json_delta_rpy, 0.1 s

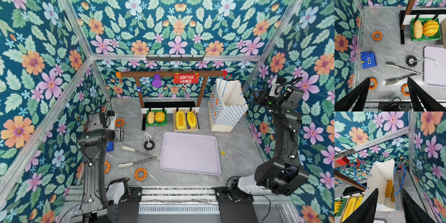R 421 -432 380, 94 4 -35, -7 -96 -28, 50. L 239 339 256, 56 0 -83, 0 -100 0, 74. Camera -127 72 901, 63 -1 -78, 0 -100 1

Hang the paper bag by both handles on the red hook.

{"right": {"position": {"x": -1.3, "y": -4.6, "z": -0.5}, "rotation": {"roll": 0.7, "pitch": 0.1, "yaw": -0.2}, "grip": 0.53}}
